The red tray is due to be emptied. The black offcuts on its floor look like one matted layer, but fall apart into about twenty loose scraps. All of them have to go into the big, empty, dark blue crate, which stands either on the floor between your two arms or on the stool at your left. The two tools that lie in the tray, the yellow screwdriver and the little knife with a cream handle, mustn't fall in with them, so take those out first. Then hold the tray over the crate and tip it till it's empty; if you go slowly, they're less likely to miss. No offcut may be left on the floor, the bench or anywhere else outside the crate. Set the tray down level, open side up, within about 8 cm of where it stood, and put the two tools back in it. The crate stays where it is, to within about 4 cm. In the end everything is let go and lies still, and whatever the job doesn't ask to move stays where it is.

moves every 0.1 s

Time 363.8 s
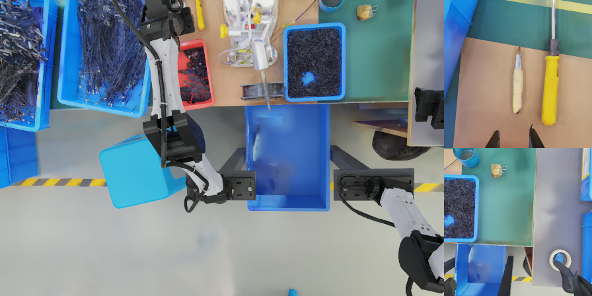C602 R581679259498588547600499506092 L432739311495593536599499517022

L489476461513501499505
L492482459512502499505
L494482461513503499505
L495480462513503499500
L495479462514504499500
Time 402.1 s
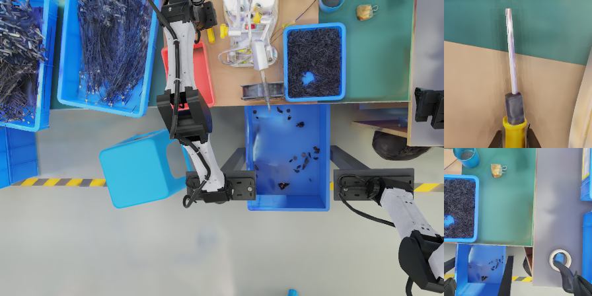C602 R581679259498588547600499506092 L449756317514597522597482518018

L500501501500500500484
L500501501500500500484
L499497504
L498492508
L498486511
L497481512
L497472514
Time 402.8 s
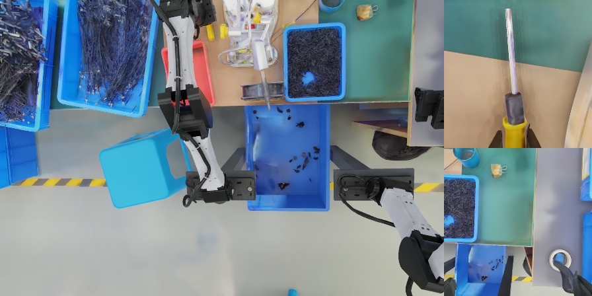C602 R581679259498588547600499506092 L449754319514597520597482518018

L496466515
L494461510504500501490
L493460505505500502490
L491458497504500504490
L490452494505500505490
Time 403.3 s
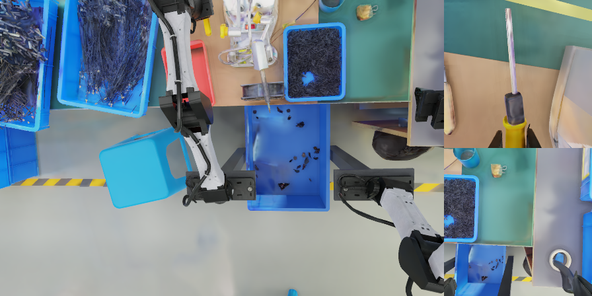C602 R581679259498588547600499506092 L448746320514597519597483518018

L491455497506500504490
L492455502508501504490
L493459503508501503490
L494464503508501502490
L494465502507500502490
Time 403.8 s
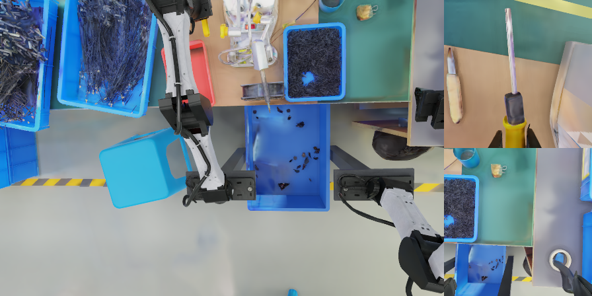C602 R581679259498588547600499506092 L447742319511597519597485518018

L494466502507500502490
L494471502506500502490
L495482501504500501490
L496493500
L497501499
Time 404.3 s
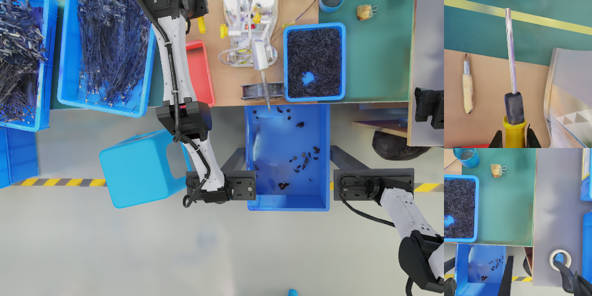C602 R581679259498588547600499506092 L446734320510596525597485517018

L499502500
L501502500
L501502500
L501502500
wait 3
L501502500
hold
L498502489499503501490
L496502478499506502490
L494499465499508503490
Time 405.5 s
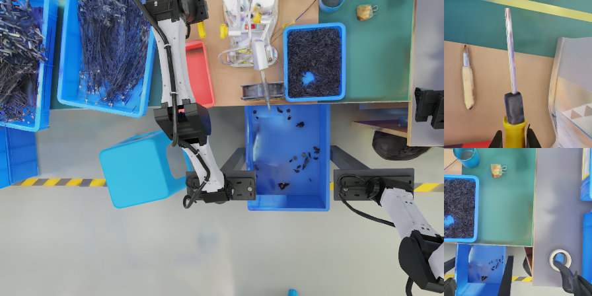C602 R581679259498588547600499506092 L446736317510597524598486515018

L491494461500510504490
L491493459500511504490
L491496460499512504490
L492500459498513504490
L491502459498513504490
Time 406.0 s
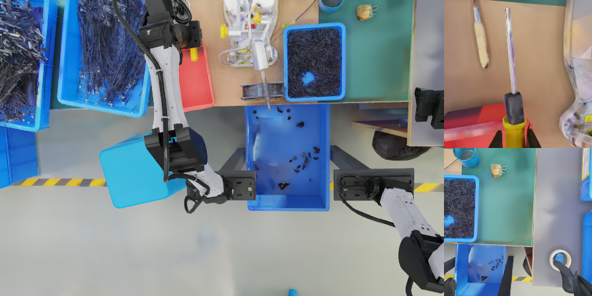C602 R581679259498588547600499506092 L442733299509597522599490502018

L491501459499513504490
L491500460499513505490
L492500460499513505490
L492501460499513505490
L492503459499513504490
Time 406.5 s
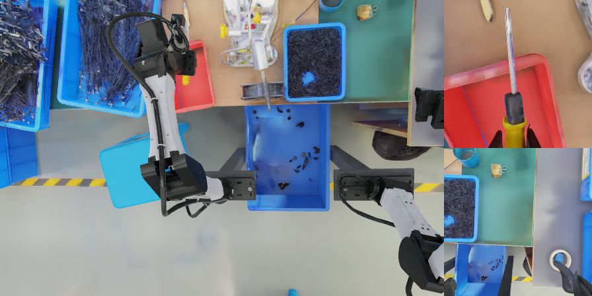C602 R581679259498588547600499506092 L438733282507598520599495488018

L492505459499513504490
L494516467499512503490
L496527474498510503490
L499538482497507501490
L501543487497504500490
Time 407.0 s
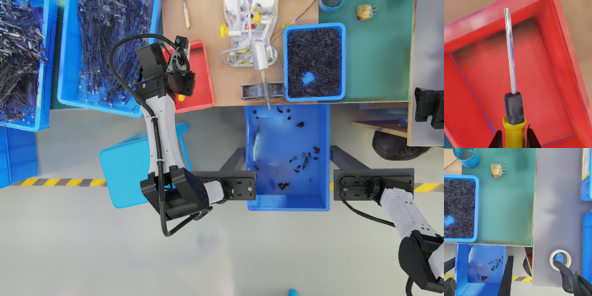C602 R581679259498588547600499506092 L435740272505598522597500477017

L501540492497502499490
L502540492496501499490
L502539492495501498490
L502538491494500498490
L502530493494500498490
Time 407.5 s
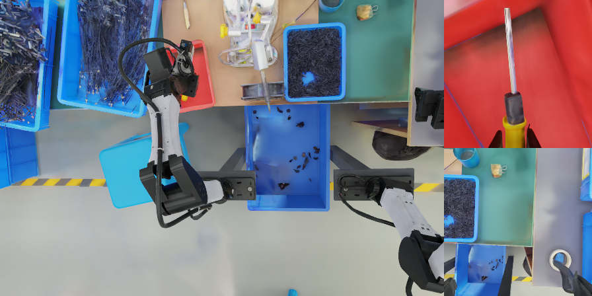C602 R581679259498588547600499506092 L435749272504597523597502476017

L502525494495500498490
L502519494496500498490
L502517493495500498490
L503516492495500498490
L503516492495500498490
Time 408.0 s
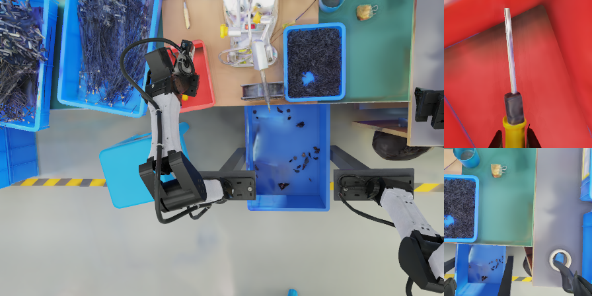C602 R581679259498588547600499506092 L435751273504597523597501476017

L503515492495500498514
L503515492495500498512
L502513493496500498509
L501508495
L500504498
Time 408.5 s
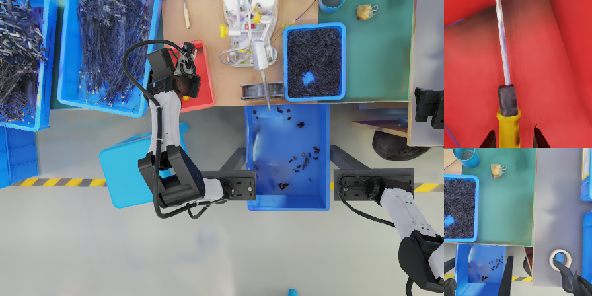C602 R581679259498588547600499506092 L435755271506598519597499476029

hold
L500487500
L500473500
L499451504
L496431514507500502500
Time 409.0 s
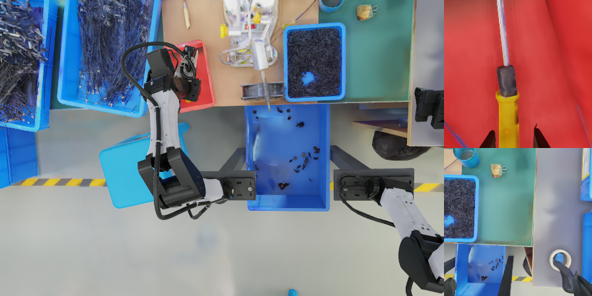C602 R581679259498588547600499506092 L437750267509599510597494476029

L492431531511497504500
L492442540511495504500
L494466544509492502500
L495483546507490501500
L499496546504489500500
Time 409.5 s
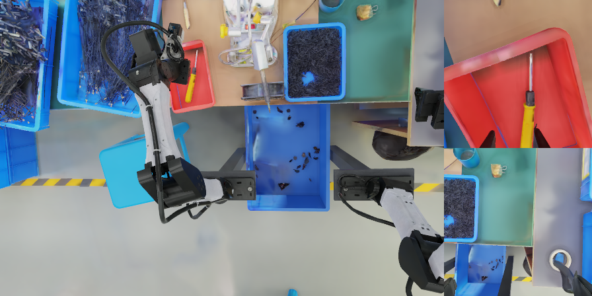C602 R581679259498588547600499506092 L433735281505598521598499482029

L499496548504488500500
L498493550506487501500
L498492550506487501500
L498492549506487500500
L499493549506487500500
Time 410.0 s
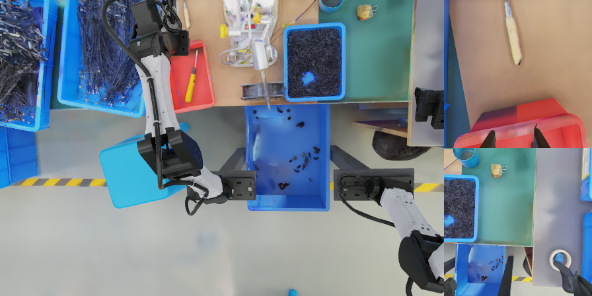C602 R581679259498588547600499506092 L431737300502596526600499495029

L501493533504490500500
L502493529503491500500
L502492528503492500500
L501493531504492501500
L503494523503494501500
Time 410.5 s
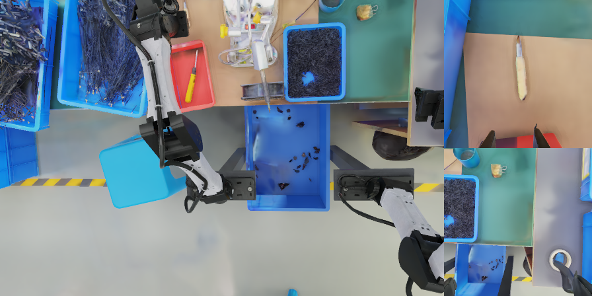C602 R581679259498588547600499506092 L430737311500596529600499505029

L504494520503495501500
L504493518503495501500
L504492518503496501500
L504493516502496500500
L504494516502496500500
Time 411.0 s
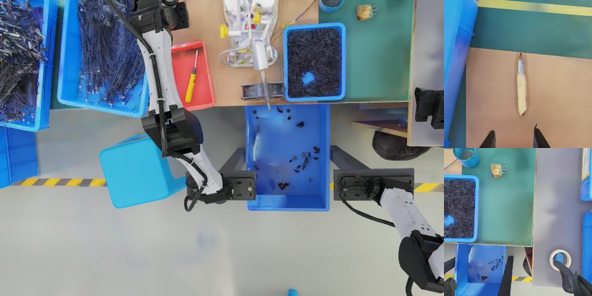C602 R581679259498588547600499506092 L430737315498595530600499509028

L504494515502496500500
L505494515502497501500
L505493513502497501500
L506493510502498501500
L506493507
